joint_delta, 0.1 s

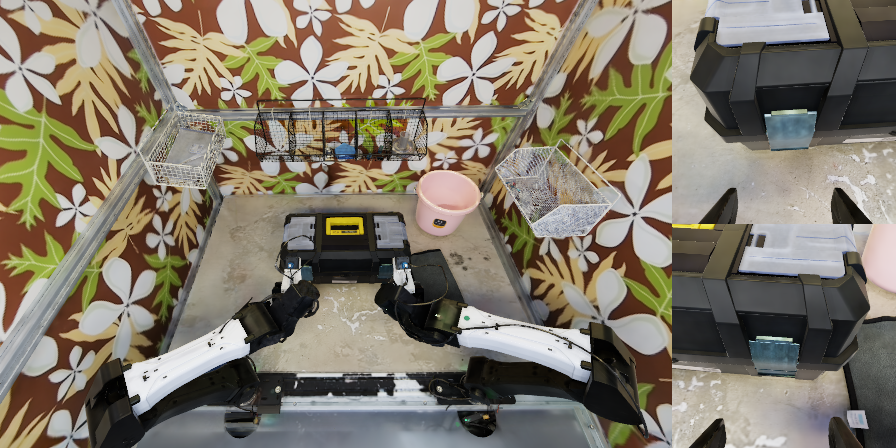R joints 61 67 43 -28 43 41, 234 -107 166, 80 5 -59, 7 -100 2, 56. L joints -53 54 35 -29 -38 -34, 238 163 163, 80 -5 -60, -6 -100 -1, 55. Camera -110 45 874, 62 1 -78, 0 -100 -2

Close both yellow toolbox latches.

done
